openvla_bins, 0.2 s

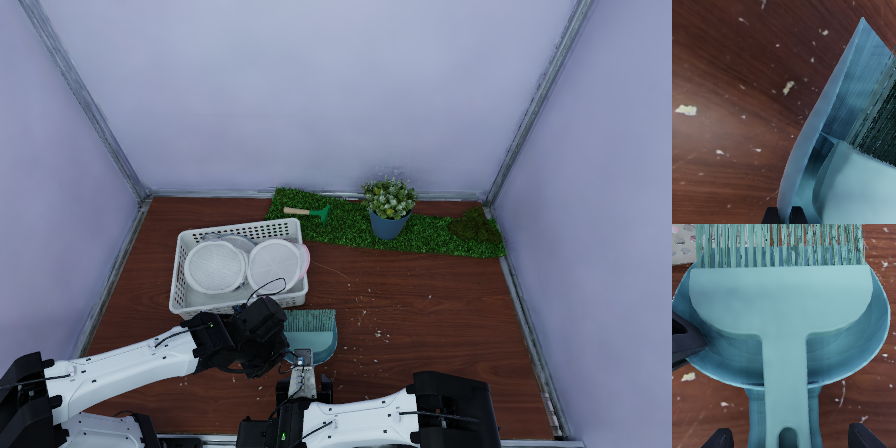R -60 330 778, 1 -18 98, 100 0 -1, 62. L -119 284 810, 36 39 85, 75 -66 -1, 7. Camera 907, 0 -63 -77

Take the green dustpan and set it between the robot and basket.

128 124 119 128 128 128 170 128 129 128 128 128 128 0
